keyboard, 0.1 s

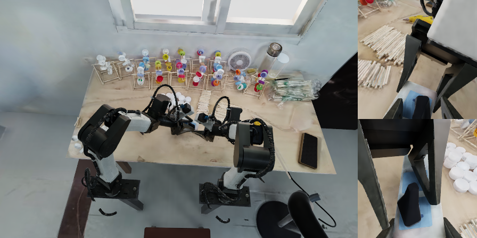R 85 878 430, -83 45 33, 33 -9 94, 51. L 61 852 428, 90 44 3, 11 -16 -98, 45. Camera 934, 1 88 47, 100 -1 0

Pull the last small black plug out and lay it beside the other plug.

R> r2 w1 x41 L> w1 x44
